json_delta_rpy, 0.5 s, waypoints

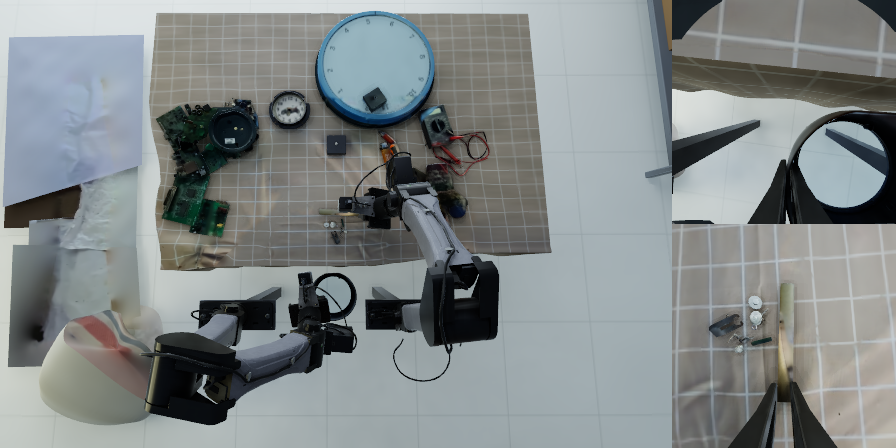R 280 -116 23, -1 48 -88, 100 -3 -3, 16. L 47 30 -22, 39 7 -92, 13 -99 -2, 6. Camera 161 -44 823, 11 0 -99, 0 -100 0

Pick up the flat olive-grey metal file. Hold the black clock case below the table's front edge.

{"right": {"position": {"x": 12.0, "y": 11.3, "z": 8.9}, "rotation": {"roll": 2.9, "pitch": -1.3, "yaw": 0.8}, "grip": 0.00}, "left": {"position": {"x": 1.7, "y": -1.3, "z": -21.1}, "rotation": {"roll": 1.3, "pitch": -1.1, "yaw": 0.9}, "grip": 0.00}}
